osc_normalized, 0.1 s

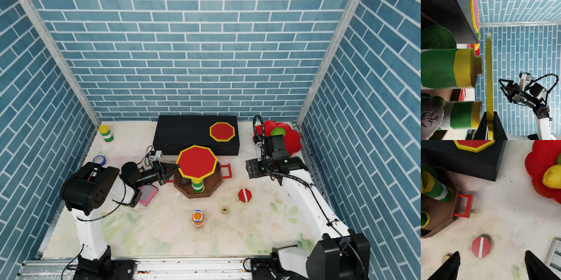R 325 -246 192, 55 15 -82, 25 -97 -1, 72. L 357 73 137, 38 -93 1, 0 1 100, 6. Camera -120 -52 890, 64 -2 -77, -1 -100 1

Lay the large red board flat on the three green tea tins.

[0.000, 0.000, 0.000, 0.000, 0.000, 0.000, -0.58, -0.008, 0.000, -0.023, 0.002, 0.008, -0.008, 1.00]
